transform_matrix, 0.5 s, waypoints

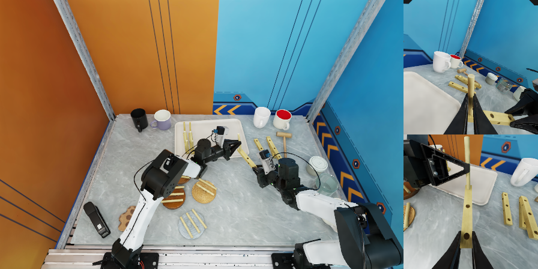R 347 -188 89, 74 42 -52, 49 -87 0, 18. L 456 -114 130, 43 -90 6, -84 -38 38, 8. Camera -129 51 874, 65 0 -76, 0 -100 0
right matrix: 0.452 0.494 0.742 0.347 0.262 -0.869 0.419 -0.188 0.853 0.005 -0.523 0.089; gripper: 0.018
left matrix: 0.324 -0.844 0.428 0.456 0.211 -0.376 -0.902 -0.114 0.922 0.382 0.056 0.130; gripper: 0.008

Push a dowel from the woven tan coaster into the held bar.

right matrix: 0.449 0.494 0.744 0.347 0.261 -0.869 0.420 -0.188 0.855 0.006 -0.519 0.088; gripper: 0.000
left matrix: 0.127 -0.897 0.424 0.448 0.066 -0.419 -0.906 -0.120 0.990 0.143 0.006 0.122; gripper: 0.000
